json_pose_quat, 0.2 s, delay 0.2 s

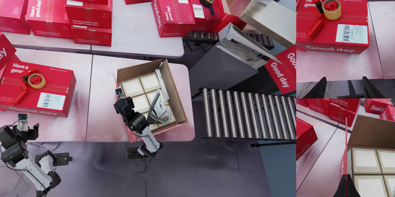R 310 -130 443, 79 12 -60, 29 -94 19, 4. L 189 351 330, 67 -5 -74, -8 -100 -1, 62. Camera -9 -23 1415, 29 -25 -92, -8 -97 24
{"right": {"position": [0.310, -0.130, 0.443], "rotation": [0.020, 0.879, 0.174, 0.444], "gripper": 0.004}, "left": {"position": [0.189, 0.351, 0.330], "rotation": [0.013, 0.932, -0.040, 0.359], "gripper": 0.062}}

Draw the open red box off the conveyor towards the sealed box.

{"right": {"position": [0.303, -0.136, 0.419], "rotation": [0.046, 0.896, 0.192, 0.399], "gripper": 0.040}, "left": {"rotation": [0.013, 0.933, -0.040, 0.359]}}
